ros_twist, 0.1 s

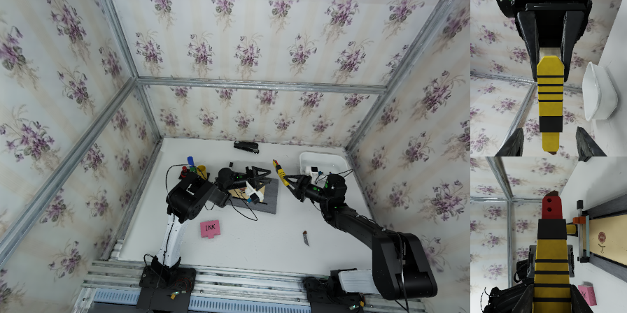R 348 -128 201, 53 83 -18, -5 -17 -98, 30. L 374 -55 186, 18 -97 16, -7 -17 -98, 50. Camera -127 58 889, 65 4 -76, 7 -100 1

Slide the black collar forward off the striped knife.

right_twist: {linear: {x: -0.009, y: -0.005, z: 0.107}, angular: {x: -0.01, y: 0.08, z: 0.00}}
right_gripper: {position: 0.023}
left_twist: {linear: {x: 0.000, y: 0.000, z: 0.000}, angular: {x: 0.00, y: 0.00, z: 0.00}}
left_gripper: {position: 0.050}
